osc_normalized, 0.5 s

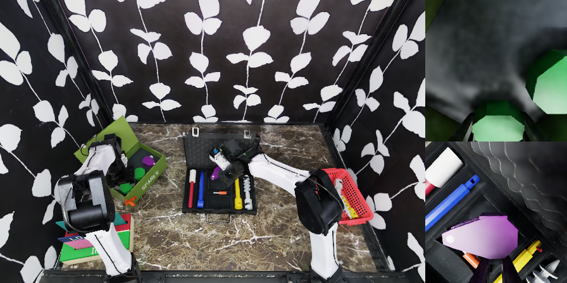R 377 -9 76, 30 26 -92, 70 -71 3, 12. L 335 391 71, 1 0 -100, 24 -97 0, 49. Camera -114 51 893, 64 -1 -77, 0 -100 1

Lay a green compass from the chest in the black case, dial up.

[-0.004, -0.008, -0.028, -0.014, 0.014, -0.003, 1.00, 0.000, 0.000, 0.000, 0.000, 0.000, -0.003, 0.84]
